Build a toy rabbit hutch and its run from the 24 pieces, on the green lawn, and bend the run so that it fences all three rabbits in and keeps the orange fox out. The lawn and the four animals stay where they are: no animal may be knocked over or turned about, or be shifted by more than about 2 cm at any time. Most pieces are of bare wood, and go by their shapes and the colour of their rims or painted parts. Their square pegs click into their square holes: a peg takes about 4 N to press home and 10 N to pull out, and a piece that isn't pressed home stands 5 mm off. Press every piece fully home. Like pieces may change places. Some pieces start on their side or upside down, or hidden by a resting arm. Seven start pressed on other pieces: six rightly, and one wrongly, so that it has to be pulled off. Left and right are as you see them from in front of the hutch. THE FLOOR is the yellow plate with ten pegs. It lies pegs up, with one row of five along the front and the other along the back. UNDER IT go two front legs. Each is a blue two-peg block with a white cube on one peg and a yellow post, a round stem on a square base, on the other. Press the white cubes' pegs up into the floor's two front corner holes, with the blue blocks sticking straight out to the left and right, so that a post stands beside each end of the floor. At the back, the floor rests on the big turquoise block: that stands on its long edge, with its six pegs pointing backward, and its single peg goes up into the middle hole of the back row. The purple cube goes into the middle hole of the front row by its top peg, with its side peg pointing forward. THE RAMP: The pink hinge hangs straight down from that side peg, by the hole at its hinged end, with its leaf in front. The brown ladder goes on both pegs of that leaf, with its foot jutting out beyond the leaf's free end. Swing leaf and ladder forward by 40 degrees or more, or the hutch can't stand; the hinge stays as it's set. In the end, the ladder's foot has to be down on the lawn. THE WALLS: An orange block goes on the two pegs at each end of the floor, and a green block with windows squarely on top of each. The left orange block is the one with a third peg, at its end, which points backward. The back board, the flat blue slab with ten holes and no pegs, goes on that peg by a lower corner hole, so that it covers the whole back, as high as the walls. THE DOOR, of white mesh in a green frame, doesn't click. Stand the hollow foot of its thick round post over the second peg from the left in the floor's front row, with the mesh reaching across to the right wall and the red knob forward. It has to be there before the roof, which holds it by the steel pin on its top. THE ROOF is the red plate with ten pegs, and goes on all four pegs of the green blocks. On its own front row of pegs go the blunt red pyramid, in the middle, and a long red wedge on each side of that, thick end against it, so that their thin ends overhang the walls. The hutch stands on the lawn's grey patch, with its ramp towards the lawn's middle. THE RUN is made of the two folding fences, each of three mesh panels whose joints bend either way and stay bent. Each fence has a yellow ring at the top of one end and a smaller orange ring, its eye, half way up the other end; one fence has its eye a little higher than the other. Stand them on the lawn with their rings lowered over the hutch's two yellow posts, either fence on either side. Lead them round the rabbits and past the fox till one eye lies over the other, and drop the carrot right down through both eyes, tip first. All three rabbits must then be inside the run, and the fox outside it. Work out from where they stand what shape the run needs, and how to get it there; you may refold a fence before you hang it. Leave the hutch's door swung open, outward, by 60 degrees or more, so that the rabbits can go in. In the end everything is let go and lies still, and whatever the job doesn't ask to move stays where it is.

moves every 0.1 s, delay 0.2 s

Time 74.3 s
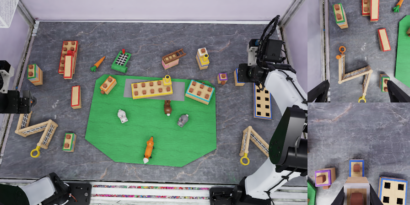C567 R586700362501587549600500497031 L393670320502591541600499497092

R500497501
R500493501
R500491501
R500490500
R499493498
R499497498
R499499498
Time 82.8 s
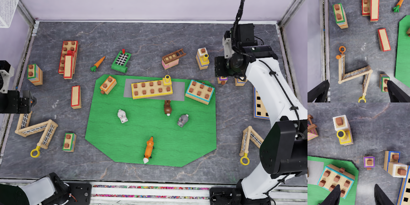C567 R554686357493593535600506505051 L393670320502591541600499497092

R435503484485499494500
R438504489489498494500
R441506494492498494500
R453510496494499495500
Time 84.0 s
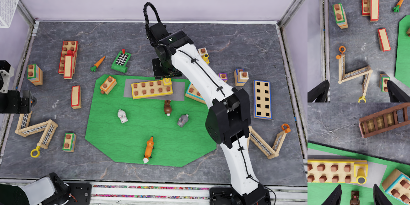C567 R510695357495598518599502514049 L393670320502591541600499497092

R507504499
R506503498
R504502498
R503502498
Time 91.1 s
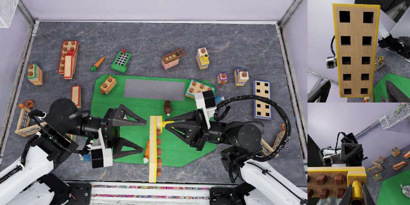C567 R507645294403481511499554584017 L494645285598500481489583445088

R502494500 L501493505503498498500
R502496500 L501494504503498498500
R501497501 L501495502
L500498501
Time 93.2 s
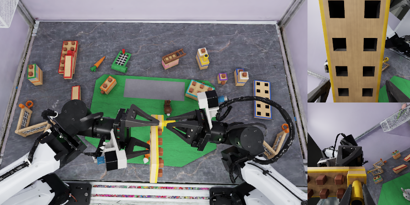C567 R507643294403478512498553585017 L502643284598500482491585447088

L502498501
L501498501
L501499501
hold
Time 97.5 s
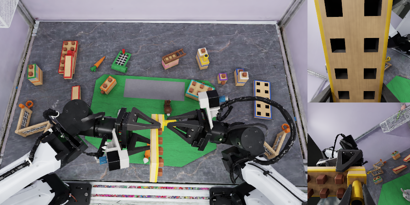C567 R508643295403478512499553585017 L503643285599499484492585448063

R509496517501511503490 L492490513504492497490
R508497512501508503490 L492490508504495497490
R504499504501503501490 L494492500503499497490
L496495496502502498490
R501501499 L496495497502502498490
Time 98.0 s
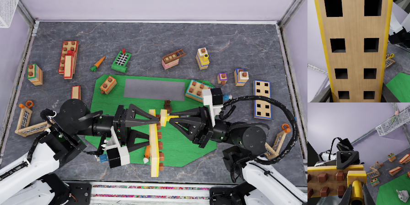C567 R509642297404476518503553585017 L502641288599499489496586449063

L496495497502501498490
L496496497502501498490
R501502500 L496496497502501498490
R501502500 L496496497
R501502500 L496497498
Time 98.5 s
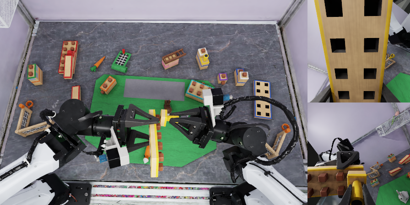C567 R509642297404476518503553585017 L502641288599498489496586450063

R501502500 L497500499
R501502500 L498502500
R500502499 L500504500
R500502499 L500504500
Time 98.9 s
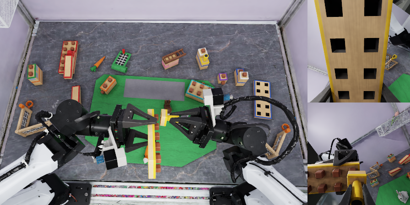C567 R510642297405476518503553585017 L501639287599496488498588452063

R500502499 L500504500
L500504500
L500503500
hold
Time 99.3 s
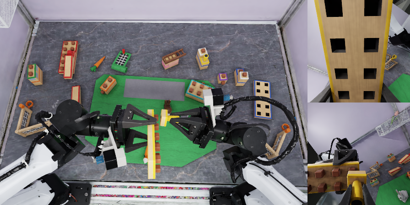C567 R510642297404477518503553585017 L501640287599496488497588452063

hold
hold
R510502501500502500490 L492500501497500502490
R520503502500504499490 L484499501494499504490
R533531511485514490490 L477512505474492512490
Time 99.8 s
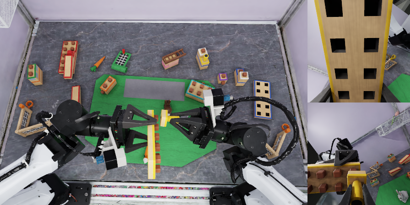C567 R510643297405476518503552585017 L501640287599497488497587451063

R539556517471522482490 L476526506454487521490
R550566514468529476490 L471537509440478524490
R558572513468534473490 L466541514434471525490
R567562514475538469490 L461542515436465523490
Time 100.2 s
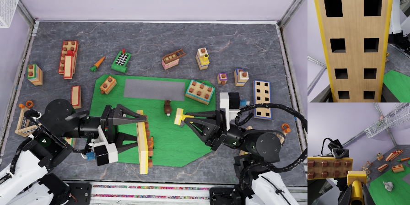C567 R523647299408485537523557579017 L493643289600508498493569428063

R575543511483540465490 L458541515440462521490
R583528510487540459490 L458541515445460520490
R587523510485539455490 L456540515448458519490
R587530507476534453490 L456539516452456518490
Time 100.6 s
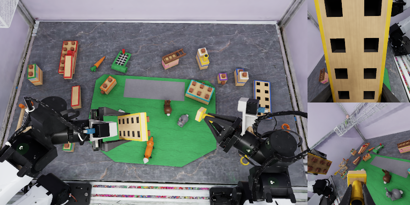C567 R543656305430513570564556553017 L481653294591536521515519403063

R584538505468529455490 L455540517455454518490
R579541501461520459490 L455542519459452518490
R576536497458515462490 L455542520462451518490
R570524500460508468490 L455544522467450519490
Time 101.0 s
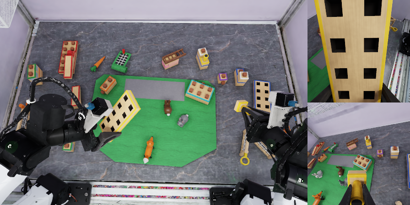C567 R570662311473554580595530511017 L469664300569564534555484418063

R564516503463502474490 L455544523470449519490
R554509507470499481490 L457549519474452521490
R546506510476498486490 L460554516475455522490
R526499502485498491490 L468558515480464520490
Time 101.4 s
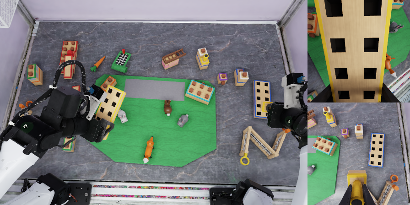C567 R590669315494583556599510497017 L459678305540586533586477455063

R513497496492498495490 L476559514485471518490
R503497491495499498490 L482552512492480513490
R500496492497500499490 L487546511497486510490
R499495494 L490536506499492507490
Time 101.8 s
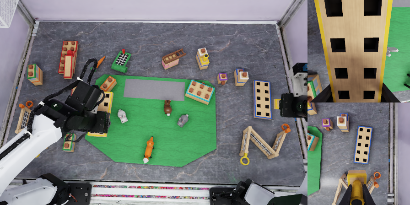C567 R599671318500590543600501498017 L451697309511597520599490492063

R499494495 L492529503500496505490
R499494497 L493523500499498504490
R499495498 L494520499498500504490
R499498499 L494514500498500504490
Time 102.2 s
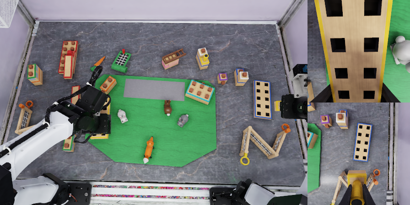C567 R599670316501591541600501497017 L449709310504598518600495501063

L494509500499500504490
L494506499499500504490
L494505498498500504490
L494505497498501504490
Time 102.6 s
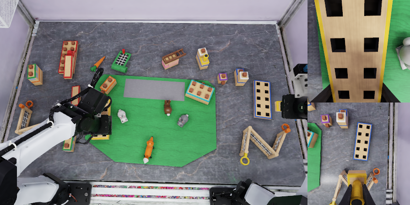C567 R599670316501591540600501497017 L449712310504598519600495502063

L493505496497501504490
L494504496498501504490
L495504496498501504490
L495504496498501503490
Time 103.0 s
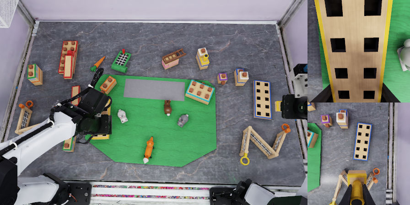C567 R599669316501591541600500497017 L449712310504598519600496502063

L495503497498501503490
L496503498498500503490
L496503498498501503490
L496503498499501503490
L496503498
L496503498
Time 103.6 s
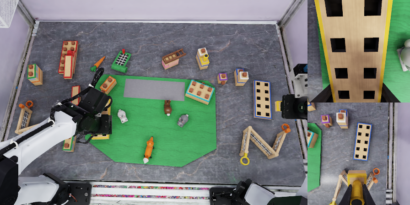C567 R599669316501591541600500497017 L449712310503598518600496502063

L495503498
L496503498
L496503498
L496503498
L496503498
L498501499500500501490
L500499500
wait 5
L500499500500500500522
L500499500500500500522
L500499500500500500520
L503497499
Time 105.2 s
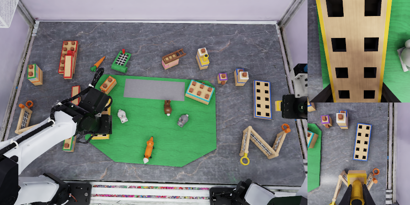C567 R599669316501591541600500497017 L448713311501598518600499502084

L505496500500500497500
L505496500500500496500
R499507515497501500490 L503486494498500498500
R498515531495503501490 L500476489496500499500
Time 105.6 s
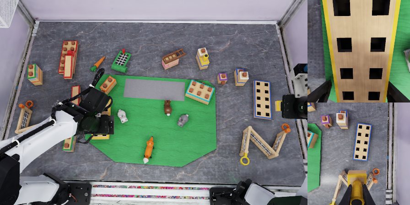C567 R599669316501591541600500497017 L447713310500598518600500502084

R495525553491503500490 L498467493498500498500
R495531567490503499490 L498463499501500497500
R495532574490503498490 L485465501502504496500
R495532576491503497490 L471468502501508496500
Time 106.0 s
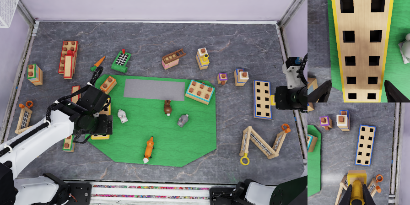C567 R597677329498595532600502499017 L447705309501599516600499502084

R495530569491502497490 L456465503503511496500
R493530560490502497490 L451461505504514495500
R494526548491502497490 L448457509508513496500
R496522539492502496490 L446456512510512497500
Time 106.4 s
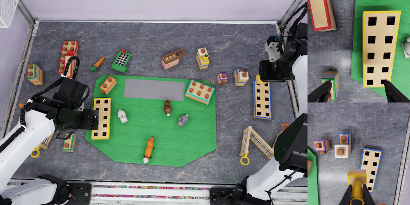C567 R595687354499597525600501500017 L433695311504598519600496501084

R498515519493503497490 L445456512512510499500
R500510504494502498490 L443456513513508501500
R501507494494502499490 L447458512513506502500
R501506494495502499490 L452461512512505503500
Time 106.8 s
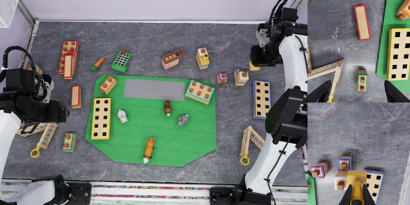C567 R594691366502597522600499499017 L411682316504596528600496500084

R501505496496502499490 L462470511509505503500
R501506496496501499490 L469476511508504502500
R501506497496501499490 L483484509506504500500
R500506498497500500490 L494489508505504499500
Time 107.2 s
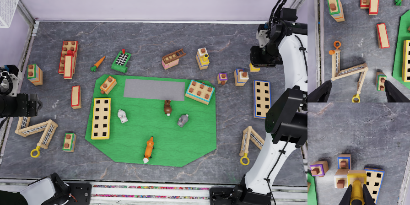C567 R594691365502598520600498498017 L395672318499593537600500501084

R499505498 L501493507504504499500
R499502499 L502494507503503498500
L502494507504502499500
L501494508504502499500
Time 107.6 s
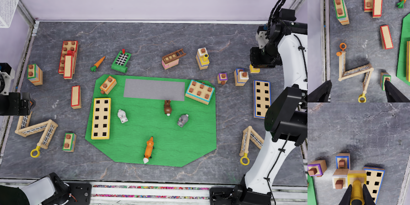C567 R595693364502598518600498498017 L393671318500593538600501499084

L501495507504501499500
L500495506503501500500
L499497505
L498498503
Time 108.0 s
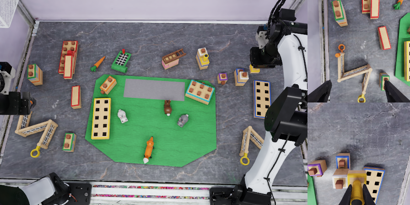C567 R594693364502598518600498498017 L394670320502592540600499498084

L498500502
hold
hold
hold
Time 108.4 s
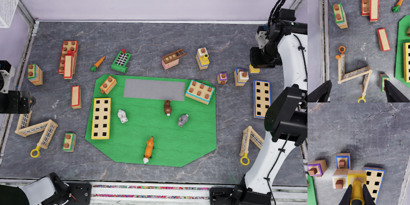C567 R594693364502598518600498498017 L394670320502591541600499497084

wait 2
R498493497498500500490
R496487494496500500490
R491479502499500500490
R488476510501500500490
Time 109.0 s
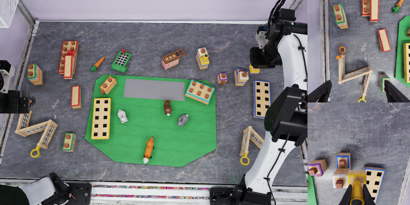C567 R594692364502599517600498498017 L393670321501591541600500497084

R483486512
R480498510
R484512506498502501490
R490520506
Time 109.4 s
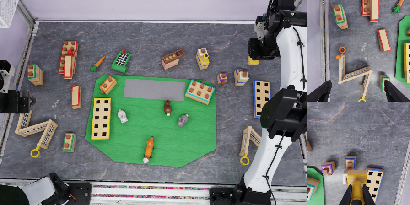C567 R589684369502598521600498500017 L393670320501591541600500497084

R497520505
R501522506
R501524500
R500524497499502500490
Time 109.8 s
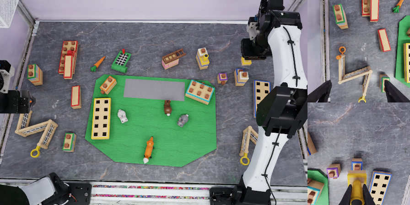C567 R586689370501598518600499500017 L393670320501591541600500497084

R500515497
R501498503504501499490
R501491506505501499490
R501490504505501499490
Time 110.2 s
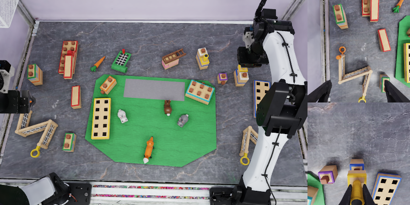C567 R585698368501599514600499499017 L393670320501591541600500497084

R501489503504501499490
R501489502504501500490
R501488502503501500490
R501489501
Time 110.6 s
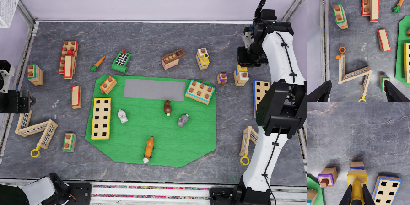C567 R585698369501599515600499499017 L393670320501591541600500497084

R501493501
R501497500
hold
hold
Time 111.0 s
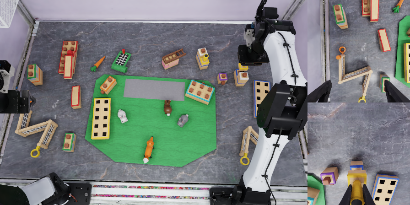C567 R585696369501599517600499498017 L393670320501591541600500497084

R500503499501499500490
R500507498
R500511497
R500514497500499500490
R500511499
R500507501
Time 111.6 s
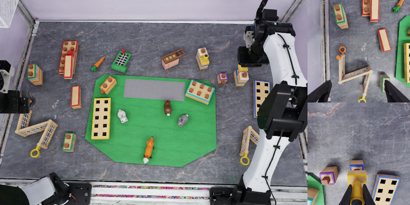C567 R585697368501598517600499498017 L393670320501591541600500497084

R500503502
R500503501
R500503500
R500503500
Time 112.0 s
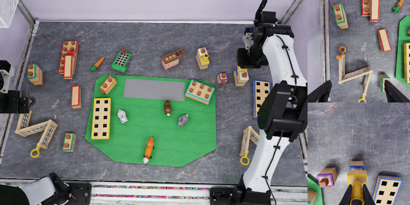C567 R585699368501598517600499498017 L393670320501591541600500497084

R500504499
R500503499
R500502499
hold
